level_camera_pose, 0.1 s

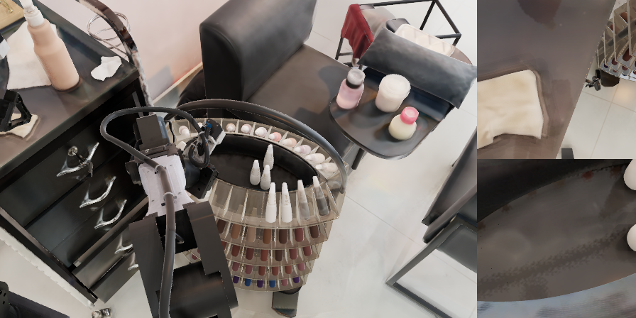R -61 757 451, 45 76 46, 79 -10 -61, 16. L -396 526 435, 15 89 43, 95 0 -33, 92. Camera 1522, 0 84 54, 100 0 0
R485689363545576546579490439016 L401631359515589543595500467092

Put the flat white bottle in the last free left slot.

R485689363545576546579490439013
